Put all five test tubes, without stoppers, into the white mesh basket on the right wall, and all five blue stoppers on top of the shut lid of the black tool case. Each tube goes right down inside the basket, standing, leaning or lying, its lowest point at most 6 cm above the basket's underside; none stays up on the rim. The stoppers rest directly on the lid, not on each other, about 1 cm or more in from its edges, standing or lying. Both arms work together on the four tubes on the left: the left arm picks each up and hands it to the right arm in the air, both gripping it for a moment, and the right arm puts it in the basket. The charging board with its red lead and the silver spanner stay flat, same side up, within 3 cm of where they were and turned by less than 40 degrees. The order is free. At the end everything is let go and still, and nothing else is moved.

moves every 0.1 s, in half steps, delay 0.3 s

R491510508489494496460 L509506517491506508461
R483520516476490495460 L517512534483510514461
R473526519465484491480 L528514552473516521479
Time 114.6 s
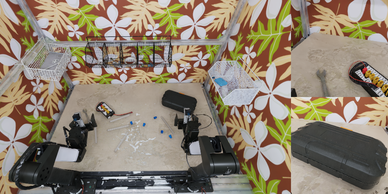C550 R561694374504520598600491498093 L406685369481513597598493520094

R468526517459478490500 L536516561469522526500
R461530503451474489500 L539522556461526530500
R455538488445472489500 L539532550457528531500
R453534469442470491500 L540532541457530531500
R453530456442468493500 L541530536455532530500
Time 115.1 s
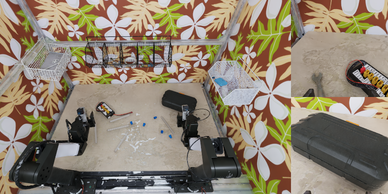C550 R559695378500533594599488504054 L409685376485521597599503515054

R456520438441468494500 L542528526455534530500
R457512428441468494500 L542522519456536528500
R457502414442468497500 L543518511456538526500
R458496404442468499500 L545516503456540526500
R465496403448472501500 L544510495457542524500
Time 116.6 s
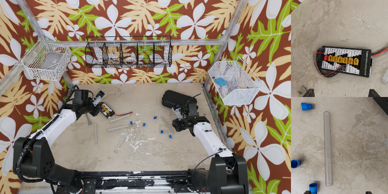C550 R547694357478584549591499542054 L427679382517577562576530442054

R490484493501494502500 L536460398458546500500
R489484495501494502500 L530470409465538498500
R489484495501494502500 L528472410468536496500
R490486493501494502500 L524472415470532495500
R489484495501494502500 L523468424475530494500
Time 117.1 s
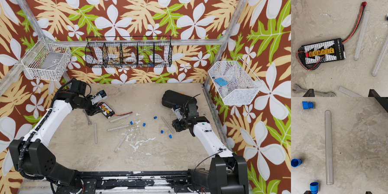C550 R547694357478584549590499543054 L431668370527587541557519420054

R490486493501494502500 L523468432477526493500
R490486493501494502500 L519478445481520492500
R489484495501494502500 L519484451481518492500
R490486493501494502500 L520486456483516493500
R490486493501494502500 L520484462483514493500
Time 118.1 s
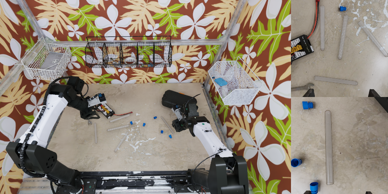C550 R547694357478584549590499543054 L435660354536592516538502408054

R490486493501494502500 L507490492
R490486493501494502500 L507490492
R490486493501494502500 L507490492
R489486495501494502500 L507490492
R489486495499494502500 L507490492
R491486495 L507490492
R491488495 L505492491
R491492495 L504492493
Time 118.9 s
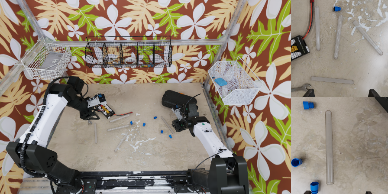C550 R546694356477584549590499543054 L435659353537592514536499407054

R491492495 L504492495
R493492496 L502492494
R493492496 L502492494
R493492496 L502492494
R493492496 L502492494
R493492496 L501492496
R493492496 L501492496
R492492498 L501494498
R494492498 L501494498
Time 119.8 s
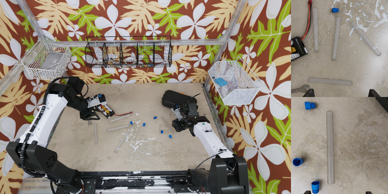C550 R546694356477584549590499544054 L436659352538592513536498407054

R498494499 L501496498
L502496499
L501496498
L501496498
L501496498
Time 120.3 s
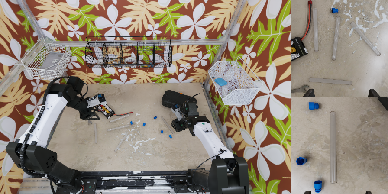C550 R545693356476584548589500545054 L436659352538591513536498407054

L501496498
L502496499
L502496499
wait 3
R491528508
R481556515
R478566516
R480586517
R485582523
R489574524501506496500
R492566520503506497500
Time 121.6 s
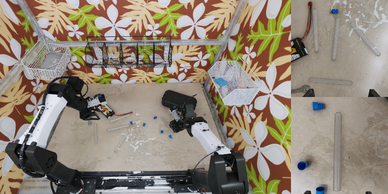C550 R542698357474584547588501548054 L436658351538591513535499406054

R496556520502506499500
R499550516
R501540511
R500538506
R501538502501504498500
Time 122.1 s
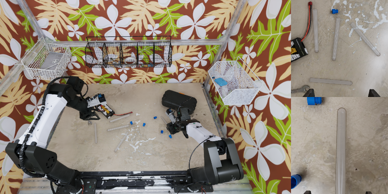C550 R539709360474584547588501548054 L436658351538591513535499406054

R500542500
R501542496
R501540498
R501540498
R501538496
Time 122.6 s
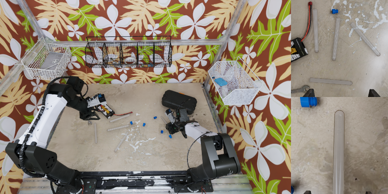C550 R539713362473583548588500548054 L436658351538591514535499406054

R504534495
R504528493
R504526493497504497500
R505526491494504498500
R505528489494504498500
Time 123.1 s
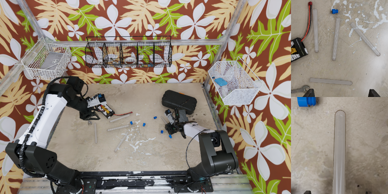C550 R538715363473583549588500548054 L436658351538591514535499406054

R505528489494504498500
R505528489494504498500
R506528487492504498500
R506528487492504498500
R506528487492504498500
R506528487492504498500
R506528487492504498500
R506528487492504498500
R505524489494504498500
R504514493
R502504501
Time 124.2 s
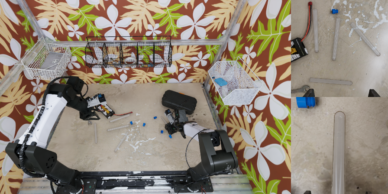C550 R538716363473583549588500548054 L436658351538591514535499406054

hold
hold
hold
hold
hold
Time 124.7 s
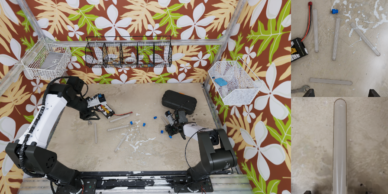C550 R539718362474584547588501547054 L436658351538591514535499406054

hold
hold
hold
R501500498500498500460
R501500498500500500460
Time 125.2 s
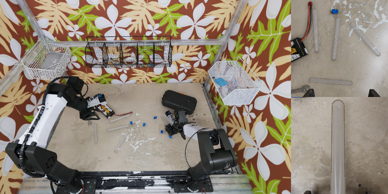C550 R539718362474584548589501546054 L436658351538591514535499406054

R500500500500500500466
R500498500500498500485
R500498500500498500486
R500498500500498500486
R500498500500498500486
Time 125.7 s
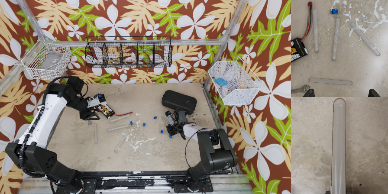C550 R539718362475584548589501546014 L436658351538591514535499406054

R498468501
R495438503
R495424503
R496404501504502499490 L495506503498492501500
R499402491501504496490 L491510508493486502500
R503402484497508495490 L489516509491480503500
R505422485497508497490 L488516511493482504500
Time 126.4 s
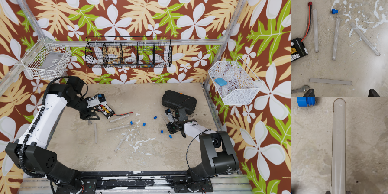C550 R538712363474584548588500547014 L436658351538591513536499407054

R515424484498518493490 L483524516489476507500
R524424482497526491490 L478532518487470509500
R525416487502528488490 L476536522484468510500
R534412498507538485490 L471546527480460511500
R543418503509546484490 L468554528476454511500
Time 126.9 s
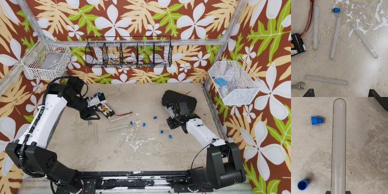C550 R538696362478584550590498543014 L436658352538592514545495411054

R551424505512552483490 L463560531475450513500
R554422508516556482490 L461562530474446515500
R555418506522556484490 L458564529474444515500
R555410506526558485490 L456564528476444516500
R555406504529558486490 L454564526476442516500
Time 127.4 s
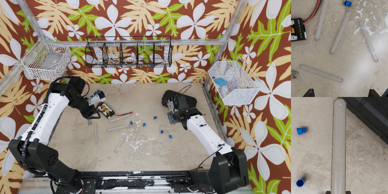C550 R542683363497583556597488523014 L434662355532594512563489424054

R556398502531558487490 L454562526476442516500
R555396498535556488490 L454562526478442516500
R556394494538556486490 L453562525478442516500
R554396489540554487490 L451562523480440517500
R555392485541552490490 L450562520480440517500
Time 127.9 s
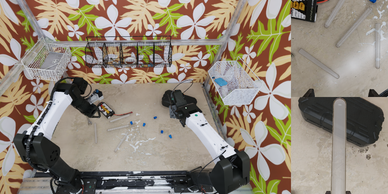C550 R548669366522574564597479491014 L430668358523597510584485449054

R554388481543552490490 L450562518482440518500
R553386479545550491490 L450562518482442518500
R550386474547548491490 L449564518483440520500
R549388469549546490490 L449564516483440520500
R546392466549544492490 L450562514485444521500
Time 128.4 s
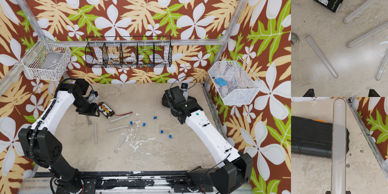C550 R554653366544557569589479460014 L425674362515599507597486480054

R542398465544540493490 L450556512486448519500
R540408466540534493490 L453550509488456517500
R535422467533528494490 L456552507488464517500
R531438468526524491490 L456552505488470517500
R526444468521520492490 L459552504489476515500
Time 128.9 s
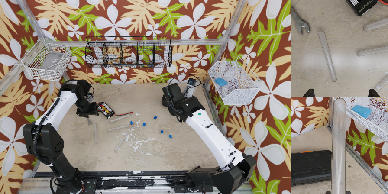C550 R558637364560538570578490438014 L421680365508600505599492512054

R525446472519518493490 L461550505489480515500
R522454475517514493490 L464546501490484514500
R519466481512510495490 L471536499490490512500
R515478486507508496490 L476526495491494510500
R514482490507506498490 L481520494493496508500
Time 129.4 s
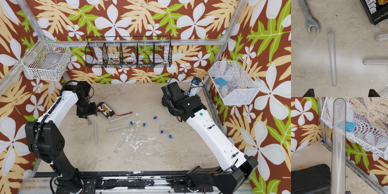C550 R561629361568528568571497430014 L418684366504600503596495526054

R513484491507506498490 L483516493493498508500
R513484491507506498490 L483516495493498508500
R513484491505506497490 L483516495493498508500
R514484490505506497490 L482516497493498508500
R514484490505506497490 L482516497493498508500
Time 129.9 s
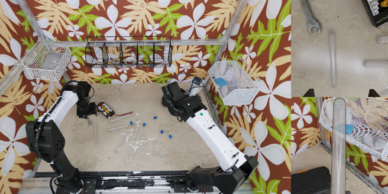C550 R561628361569527568570498429014 L417684367503600503596496528054

R514484490505506497490 L482516497493498508500
R514484490505506497490 L482516497493498508500
R514484490505506497490 L482516497493498508500
R514484490505506497490 L484516497494498506500
R511486491505504497490 L486514498494498505500
R509488492 L489512496
R506490494 L490508497
R506490494 L492508498
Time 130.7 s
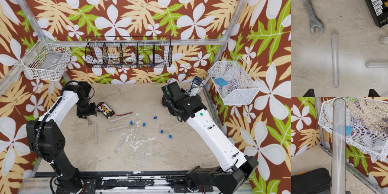C550 R562627361570525567570498428014 L417685367502600502596498528054

R506492495 L492508498
R506492495 L492508498
R506492495 L492508498
R504492495 L492508498
R504492495 L495508496
R504492495 L497506497
R506492495 L499506498
R506492495 L499504498
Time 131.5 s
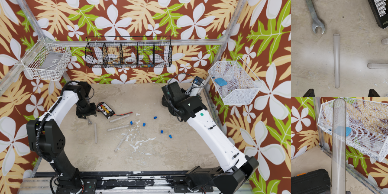C550 R562627360570525567569499428014 L416686367501600502596499529054

R506494495 L499504496
R503494497 L499504496
R502496499 L499504496
R502496499 L499504496
R502496499 L499504496
R502496499 L499504498
R502496499 L499504498
R501496498
R501496498
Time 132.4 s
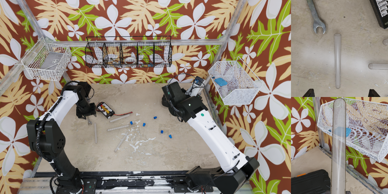C550 R562626360570524567569499428014 L415686367501600501596499529054

R502496499
R502496499
R502496499
R501496498
R502496499
R506498508489498495490
R509500517478494489490
R511502531465490483490
R510510543456484480490
R506516550450480478490
R504518554448476478490
R504516554450472478490
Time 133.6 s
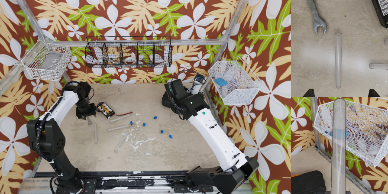C550 R565625361572526565569490428014 L415686366501600501596499529054

R508514557450472478490
R508512557452470479490
R509510559452468479490
R509514559452466479490
R511512560454464480490
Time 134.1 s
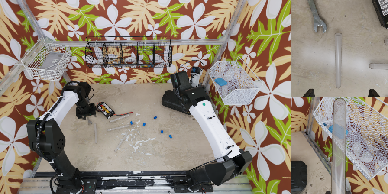C550 R570627369571534562570460441014 L415686366501600501596499529054

R513512560456462480490
R515510561456462480490
R519508562458460479490
R520508565460460479490
R534512565462462480490
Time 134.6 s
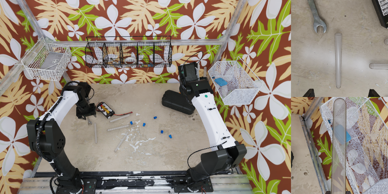C550 R576628377568542560569436467014 L415686366501600501596499529054

R546510568464464481490
R540508560471470485490
R546508556478476489490 L498524499
R551506551485480493490 L496548501500498500500
R564506551489484496490 L494568500
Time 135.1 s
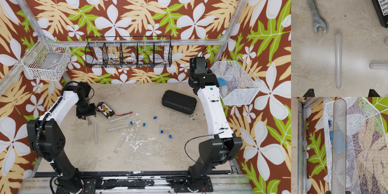C550 R587629385565549558563423495014 L415686366501600501596499529054

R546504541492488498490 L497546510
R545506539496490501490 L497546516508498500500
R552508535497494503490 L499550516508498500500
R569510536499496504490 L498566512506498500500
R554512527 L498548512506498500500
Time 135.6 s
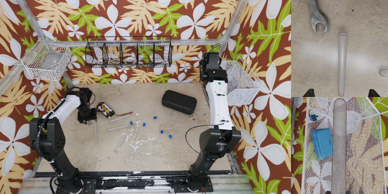C550 R600630390566552555559419505014 L414697364500600497595501530054

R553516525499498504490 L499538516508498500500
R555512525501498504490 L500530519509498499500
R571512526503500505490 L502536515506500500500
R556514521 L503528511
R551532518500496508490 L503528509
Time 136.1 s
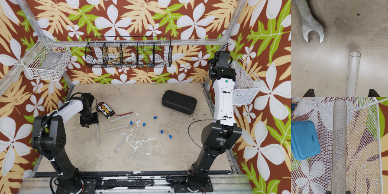C550 R613631391568553551559420505014 L414707364500600498595501530054

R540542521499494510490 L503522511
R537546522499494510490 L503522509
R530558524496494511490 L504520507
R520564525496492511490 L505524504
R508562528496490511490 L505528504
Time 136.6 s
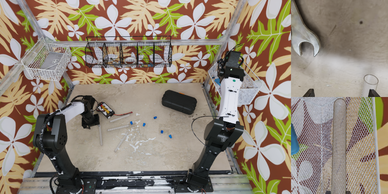C550 R625633390569555547561421502014 L414713364500600498595500530054

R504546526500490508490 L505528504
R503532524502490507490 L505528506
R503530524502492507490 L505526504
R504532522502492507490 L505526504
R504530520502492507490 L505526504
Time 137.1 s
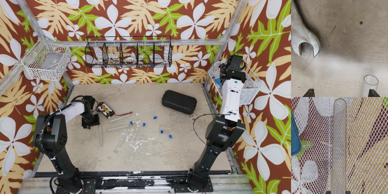C550 R629641390567560544565424504014 L414713364500600499595500530054

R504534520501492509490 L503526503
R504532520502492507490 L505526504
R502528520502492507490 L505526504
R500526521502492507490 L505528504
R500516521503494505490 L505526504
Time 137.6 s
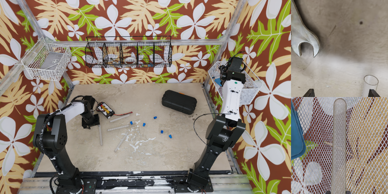C550 R630645390566561544566425505014 L414713364500600499595500530054

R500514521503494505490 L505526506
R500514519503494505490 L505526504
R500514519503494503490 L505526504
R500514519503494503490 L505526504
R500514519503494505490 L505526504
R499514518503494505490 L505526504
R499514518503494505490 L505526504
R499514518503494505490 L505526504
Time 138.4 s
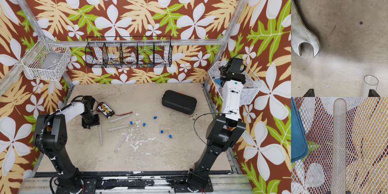C550 R630646391565562543567426506014 L414713364500600499595500530054

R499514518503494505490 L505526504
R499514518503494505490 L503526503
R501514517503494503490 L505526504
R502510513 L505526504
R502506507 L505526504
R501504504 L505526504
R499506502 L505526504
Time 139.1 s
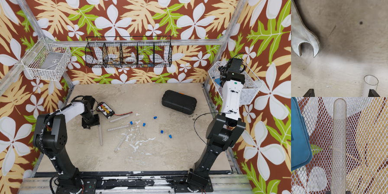C550 R630648392563563545568427506014 L414713364500600499595500530054

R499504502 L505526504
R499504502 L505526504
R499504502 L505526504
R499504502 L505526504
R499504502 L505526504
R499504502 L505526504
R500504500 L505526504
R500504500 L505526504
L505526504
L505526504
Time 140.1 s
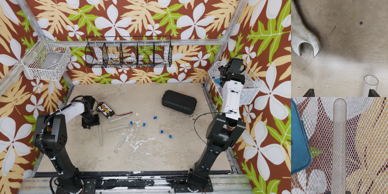C550 R630648393563562546568427506014 L414713364500600499595500530054

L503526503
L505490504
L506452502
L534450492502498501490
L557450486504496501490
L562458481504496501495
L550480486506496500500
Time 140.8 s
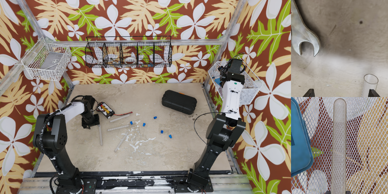C550 R630648393563563546568427507014 L414712364500600498595500531052

L526498491506494500500
L512512493506494500500
L510504503507496498500
L507502511509498499500
L507502512509498499500
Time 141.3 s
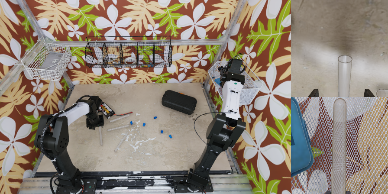C550 R630648393563563546568427507014 L422712361499600496595502531045

L508508509507498498500
L506508506
L506510508
L506512506
L506514506
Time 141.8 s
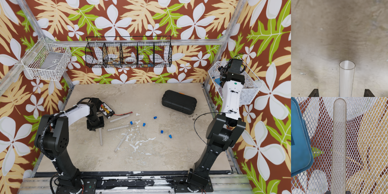C550 R630648393563563546568427507014 L422715361499600498595501532045

L507510504
L507504504
L508500502
L508498502
L506498502
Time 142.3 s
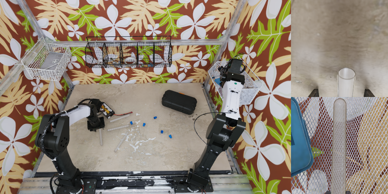C550 R630648393563563546568427507014 L422717361500600499595501532045

L504498499
L504498501
L506498500
L506498500
L506498500
L504498501
L504498501
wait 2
R500500500500500500514 L504498501500500500460
R500500500500500500513 L504498501500500500460
R500500500500500500511 L502498501500500500477
L502498501500502500487
L502498501500502500487
L502498501500502500487
